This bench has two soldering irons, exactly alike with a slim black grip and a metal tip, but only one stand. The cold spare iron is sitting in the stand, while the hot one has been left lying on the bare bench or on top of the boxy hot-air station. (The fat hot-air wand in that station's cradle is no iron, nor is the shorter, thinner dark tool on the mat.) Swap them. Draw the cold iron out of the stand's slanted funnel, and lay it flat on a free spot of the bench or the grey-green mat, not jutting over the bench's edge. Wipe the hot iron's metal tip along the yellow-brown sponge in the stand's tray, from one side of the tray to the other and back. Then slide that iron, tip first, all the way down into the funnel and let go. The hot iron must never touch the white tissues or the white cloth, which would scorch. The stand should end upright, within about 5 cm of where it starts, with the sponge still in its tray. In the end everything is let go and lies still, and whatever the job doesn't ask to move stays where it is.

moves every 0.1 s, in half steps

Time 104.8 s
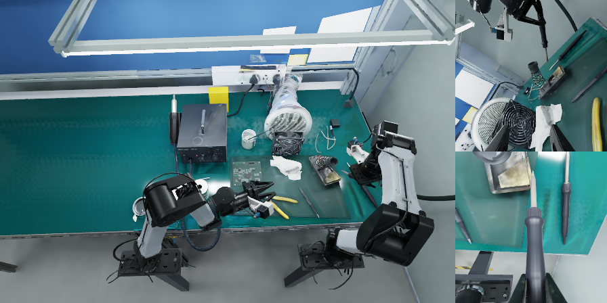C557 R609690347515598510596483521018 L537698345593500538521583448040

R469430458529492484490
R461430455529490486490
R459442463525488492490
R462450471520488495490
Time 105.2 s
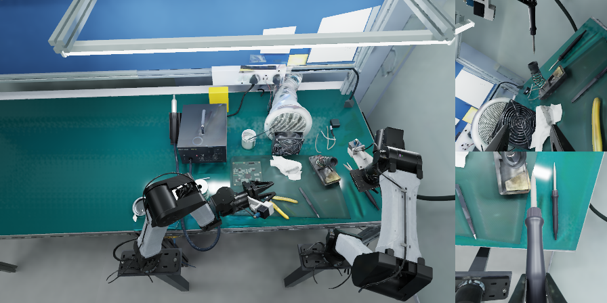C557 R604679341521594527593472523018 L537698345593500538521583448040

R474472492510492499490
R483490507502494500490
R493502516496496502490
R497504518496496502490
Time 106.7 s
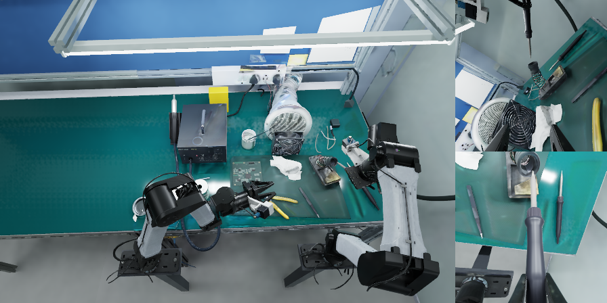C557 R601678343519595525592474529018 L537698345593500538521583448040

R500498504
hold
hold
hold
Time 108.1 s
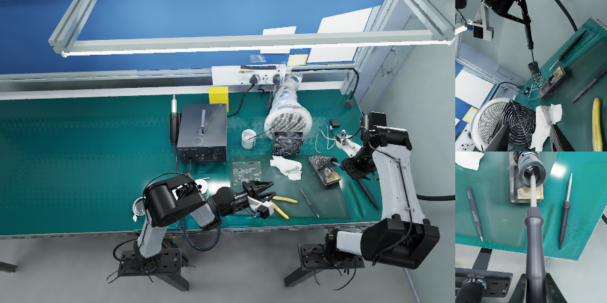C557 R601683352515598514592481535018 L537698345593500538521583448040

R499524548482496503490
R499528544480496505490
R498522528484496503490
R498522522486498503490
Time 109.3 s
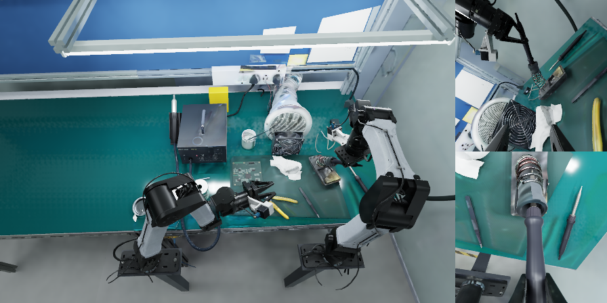C557 R600688363513599500591488541018 L537698345593500538521583448040

R499528516490500501490
R499528514494500502490
R499528514
R499528514
R499528514
R499528514
R499528514
R499528514
R499528512
R501528512
R501528512
R501528512
R501528512
R501528512
R500512502502500500490
R499494490510500499490
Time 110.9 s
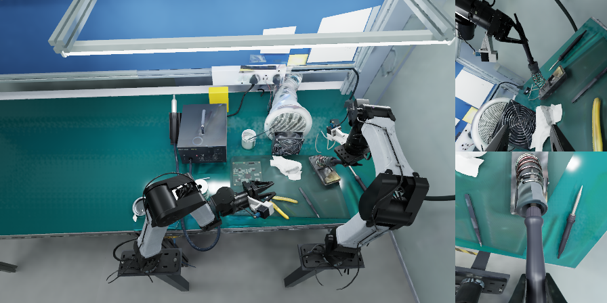C557 R600688363513599499590488541018 L537698345593500538521583448040

R499496490510502501490
R499496492508500501490
R496500498500500502490
R498504504
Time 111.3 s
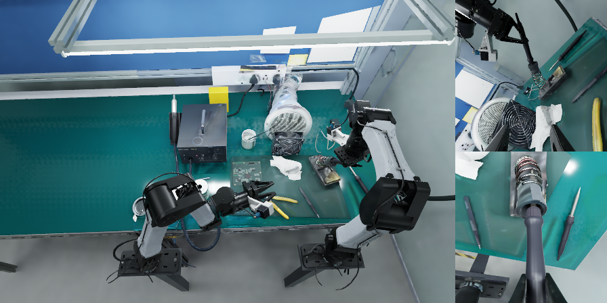C557 R600689363514599502590487541018 L537698345593500538521583448040

R498506506496500502490
R497510510
R495514514494498502490
R495518518492498501490
R495520518494498504490
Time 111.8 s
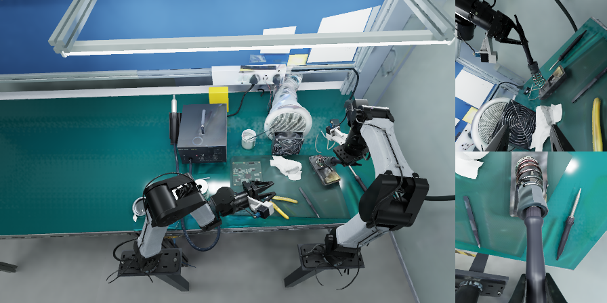C557 R599690364514599499590488543018 L537698345593500538521583448040

R497518514
R500502504
R500502504
R502502504
R502502504
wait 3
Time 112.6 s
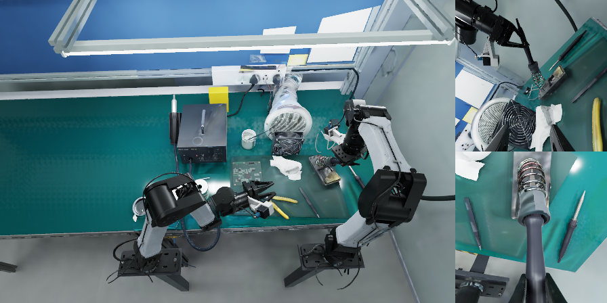C557 R599691365513599498590489543018 L537698345593500538521583448040

hold
R498500504
R498502504
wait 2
R500502502500500500533
R498502504500500500533
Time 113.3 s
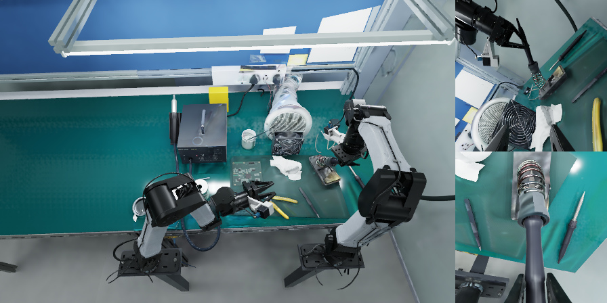C557 R599691366513599499590489543036 L537698345593500538521583448040

R500500500500500500526
R499494484
R500492478494502500500
R500492478494502500500
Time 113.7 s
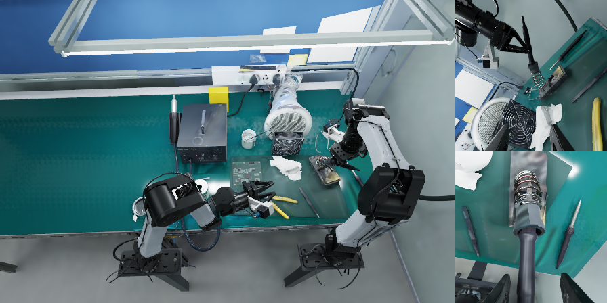C557 R599692368512599500590488543049 L537698345593500538521583448040

R501492480
R501492484
R501492490
R498472496510498497500
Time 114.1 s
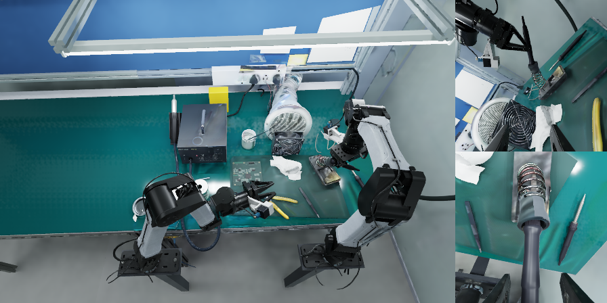C557 R599691366512599499590490543049 L537698345593500538521583448040

R496452500520498495500
R494428504530496494500
R489412507538496495500
R487416509536496495500
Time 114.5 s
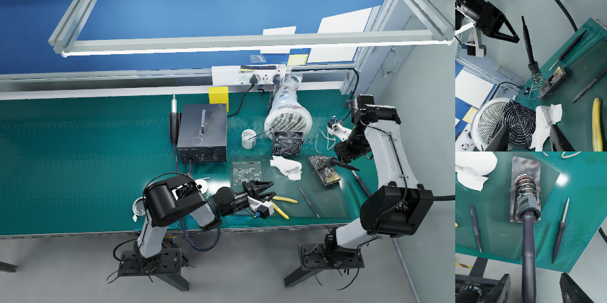C557 R598680365514598514589481542049 L537698345593500538521583448040

R489426509532496496500
R493456510520498497500
R497482512510498499500
R497500512
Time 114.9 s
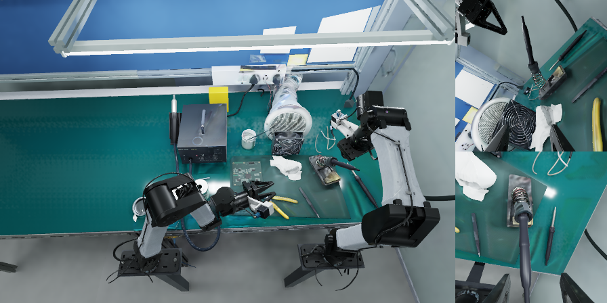C557 R597672365515596525588476540049 L537698345593500538521583448040

R497504512
R497504512
R497504512
R499504512
R501504512
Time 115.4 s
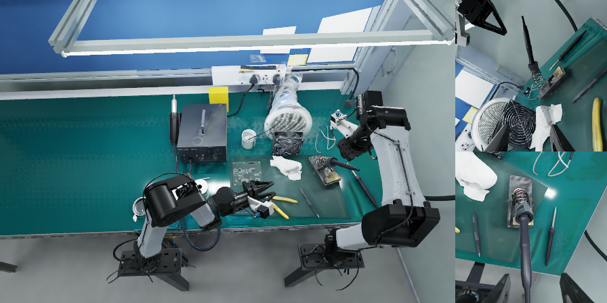C557 R597672365515596526588475541049 L537698345593500538521583448040

R501504510
R501504508
R500504506
hold
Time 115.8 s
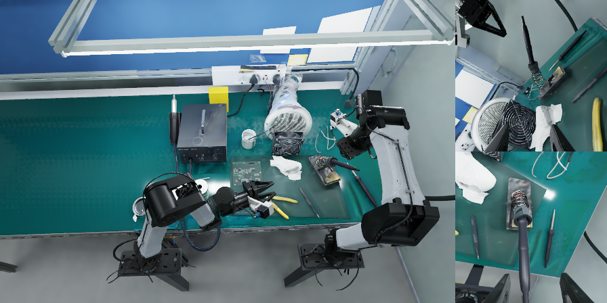C557 R597672366515595526588475541049 L537698345593500538521583448040

hold
hold
hold
hold
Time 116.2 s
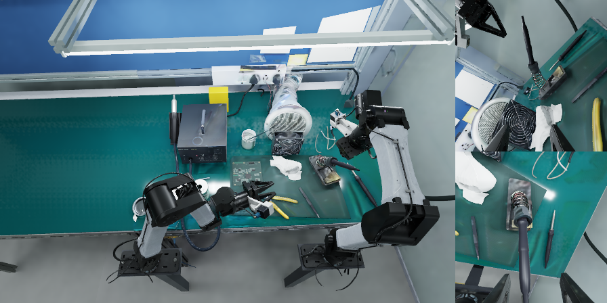C557 R597672367515595526588475541049 L537698345593500538521583448040

hold
hold
hold
hold
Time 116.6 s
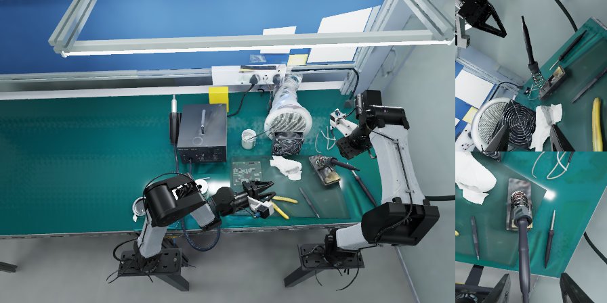C557 R597672367515595526588475541049 L537698345593500538521583448040

hold
hold
hold
hold
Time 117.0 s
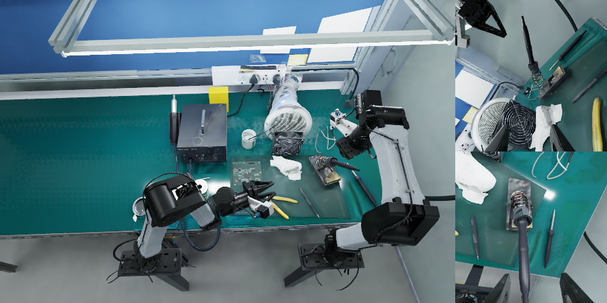C557 R597672367515595526588475541049 L537698345593500538521583448040

done
